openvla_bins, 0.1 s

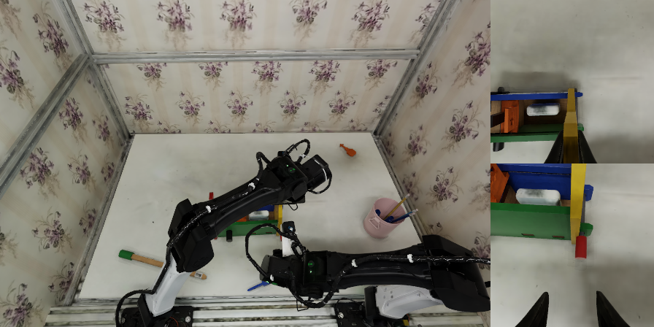R 121 267 811, -9 -7 99, 99 -10 8, 46. L 110 92 818, -2 16 99, 100 -4 3, 12. Camera 875, 0 -64 -77

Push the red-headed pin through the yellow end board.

134 131 119 128 122 123 127 128 128 128 128 128 128 0
